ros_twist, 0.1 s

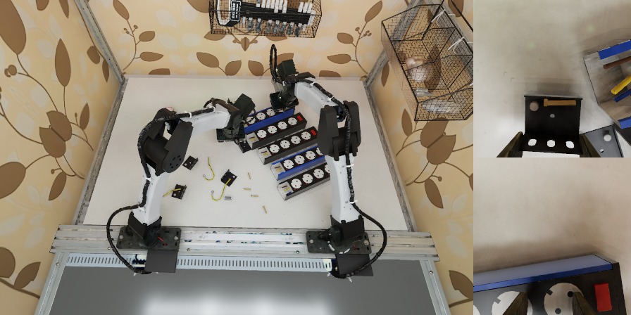R 535 -138 59, 38 12 -91, 30 -95 0, 40. L 393 57 37, 33 5 -94, 11 -99 -2, 50. Camera -184 17 884, 50 1 -87, 2 -100 0

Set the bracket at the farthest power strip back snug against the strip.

right_twist: {linear: {x: 0.000, y: 0.000, z: 0.000}, angular: {x: 0.00, y: 0.00, z: 0.00}}
right_gripper: {position: 0.040}
left_twist: {linear: {x: 0.012, y: 0.013, z: 0.006}, angular: {x: 0.00, y: 0.00, z: -0.60}}
left_gripper: {position: 0.040}
